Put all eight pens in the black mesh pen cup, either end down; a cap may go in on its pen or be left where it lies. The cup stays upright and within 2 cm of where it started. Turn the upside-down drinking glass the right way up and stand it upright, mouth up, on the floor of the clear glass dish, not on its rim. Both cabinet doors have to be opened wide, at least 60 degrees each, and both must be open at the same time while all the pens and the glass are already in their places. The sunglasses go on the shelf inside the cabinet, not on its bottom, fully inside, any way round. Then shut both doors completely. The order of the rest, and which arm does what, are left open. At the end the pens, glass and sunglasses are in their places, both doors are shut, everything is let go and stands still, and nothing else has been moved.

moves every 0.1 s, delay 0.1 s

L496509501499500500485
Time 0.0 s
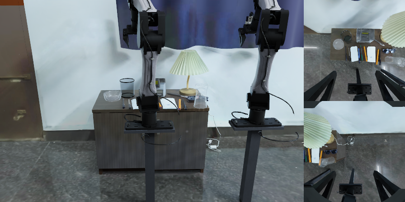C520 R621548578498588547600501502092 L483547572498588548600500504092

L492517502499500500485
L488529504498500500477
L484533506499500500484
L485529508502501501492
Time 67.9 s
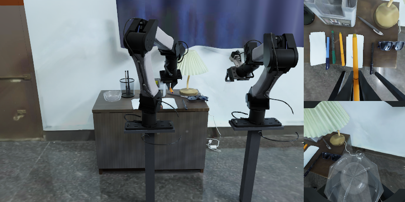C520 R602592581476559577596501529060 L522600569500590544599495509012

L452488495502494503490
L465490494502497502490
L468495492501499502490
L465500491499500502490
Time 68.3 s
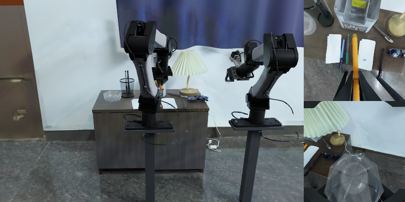C520 R602592581476559577596501529060 L509596570494589546598496520012

L457501491498498502490
L468500491
L472501492499501501490
L469501492500501501490
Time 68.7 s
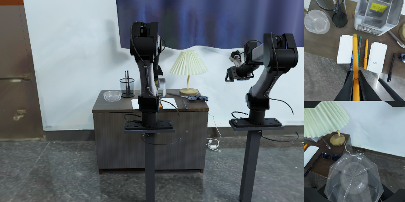C520 R602592581476559577596501529060 L496596570490589544596498527012

L460500493500498501490
L471499494
L474499496501502501490
L471499497502502501490
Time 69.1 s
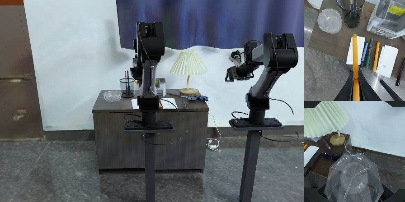C520 R602592581476559577596501529060 L484596568487590541594498534012

L462499499502499501490
L472499501
L473499506503502501490
L468496510504502502490
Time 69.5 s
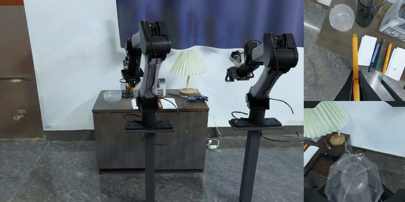C520 R602592581476559577596501529060 L473598565485592537592499539012

L458495511505499503490
L468493513506501503490
L469496514506501504490
L466500514505501503490
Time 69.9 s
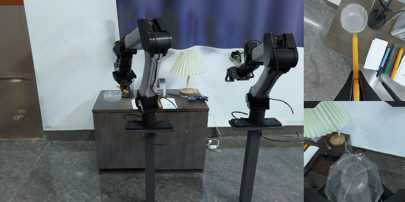C520 R602592581476559577596501529060 L463600565484592535590498544012

L458505514505498503490
L467501513505499504490
L474507515505500504490
L475513516505500504490
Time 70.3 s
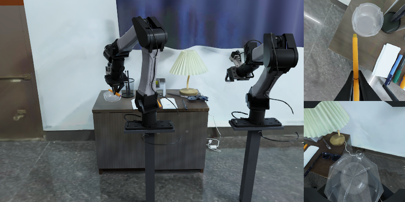C520 R602592581476559577596501529060 L453605566484593532587498549012

L471522515503498504490
L474529513503497504490
L480533512503498504490
L487524509504499504490
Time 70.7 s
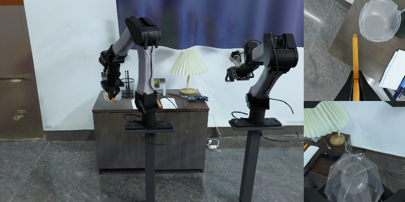C520 R602592581476559577596501529060 L447613569483594531586498552012

L491523504503499504490
L493520503504499505490
L494519503503499504490
L495517501502499503490
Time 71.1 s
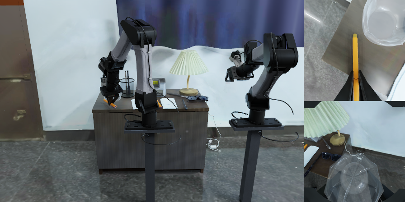C520 R602592581476559577596501529060 L445621570482593532585498552012

L495509502502499503490
L496505500502499503490
L498504498501499502514
L499504497501499502509
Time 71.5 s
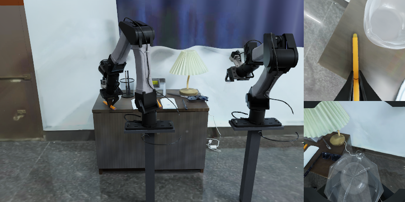C520 R602592581476559577596501529060 L445623571481593533585499552012

L499504497500499502514
L499504496500499502506
L499496497
L499489498
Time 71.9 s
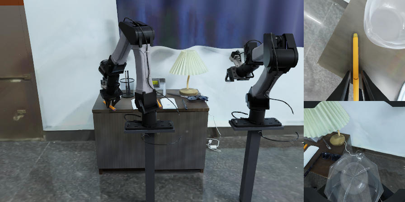C520 R602592581476559577596501529060 L444624571481592534585499552027

L496482505
L492475512
L488474519
L486478522
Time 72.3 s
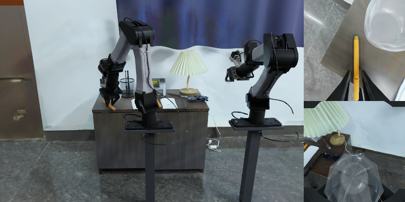C520 R602592581476559577596501529060 L443621573480592534585499553027

L491489516
L496496511497500498500
L498496509497501498500
L498493511
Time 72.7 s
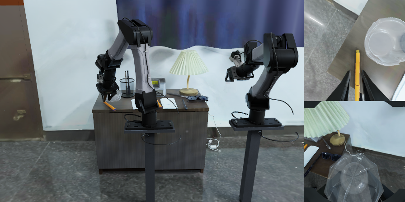C520 R602592581476559577596501529060 L439618578479591534584499554027

L498492511
L498493511
L498494511
L499494510
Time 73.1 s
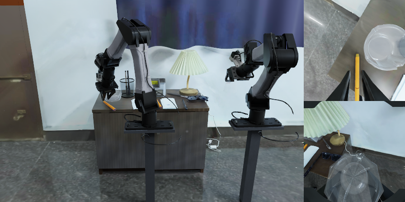C520 R602592581476559577596501529060 L437617580479592534585499553027

L500495507
L501495505
L502495504
L501495504
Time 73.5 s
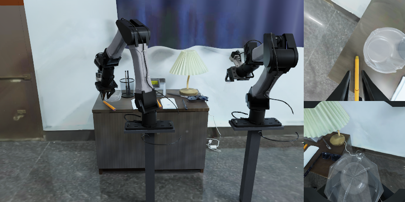C520 R602592581476559577596501529060 L437617582479592534585499553027

L501495504
L501495504
L501496503
L501498501
hold
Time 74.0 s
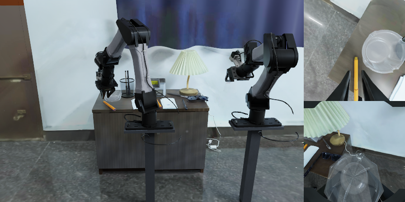C520 R602592581476559577596501529060 L437616583480592534585499553027

hold
hold
hold
hold
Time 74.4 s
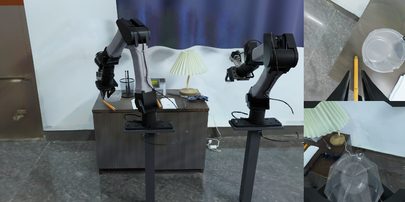C520 R602592581476559577596501529060 L437616582480592533585500553027

L500503501501500499500
L500507501502501498500
L500515501503501497500
L499520502504502496500
L500524503505502497500
L501526501504502497500
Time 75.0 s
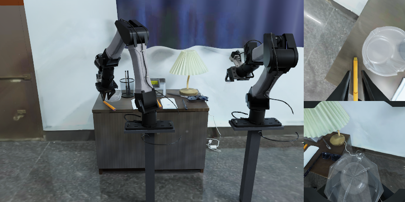C520 R602592581476559577596501529060 L437619583482593533585498552027

L502523499504501498500
L501518500504501499500
L501512500504501499500
L503512497502501498500
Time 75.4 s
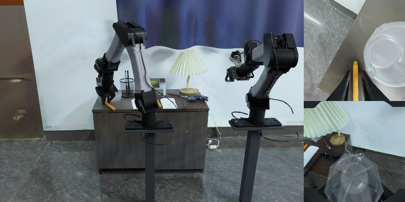C520 R602592581476559577596501529060 L437624584482592534585497552027

L504510495501501498492
L505508494501501497492
L505507494501501497482
L506506494501501497486
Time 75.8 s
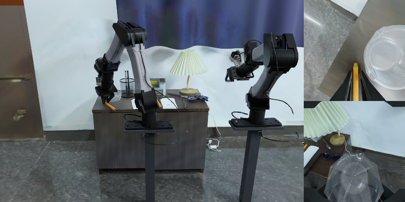C520 R602592581476559577596501529060 L436624585481592535585497552016

L505506494501501497495
L505507494501501497500
L505507494501501497500
L505506494501501497500
L506505494501501497490
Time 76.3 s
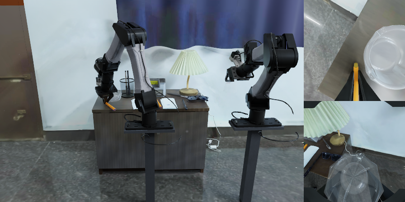C520 R602592581476559577596501529060 L436624585482592536585497552010

L506503493
L507491492
L508478490
L508462488504503500491
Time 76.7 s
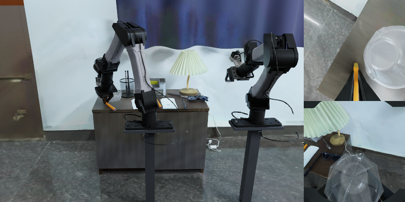C520 R602592581476559577596501529060 L437624584483592536585495552010

L507446489509505502491
L506437493517508505491
L510438496521510506491
L516446502523512506491
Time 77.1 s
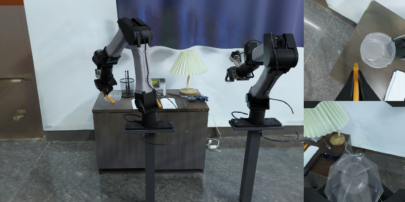C520 R602592581476559577596501529060 L437610581482587545586492550010

L518450511526513506491
L519451522528514508491
L519449528530514510491
L519446532532514511491
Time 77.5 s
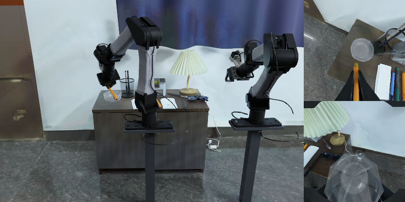C520 R602592581476559577596501529060 L443600581486577563590484540010

L520444533533513512491
L523442536534514512491
L524440536535513511491
L524438537536513511491
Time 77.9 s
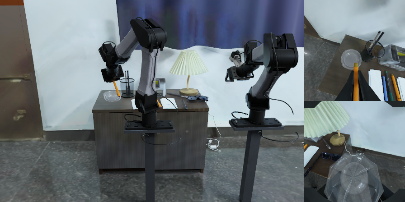C520 R602592581476559577596501529060 L449592588490558580595482525010

L525436536536513511491
L527435536536512512491
L527436536537512511491
L528440535536512511491
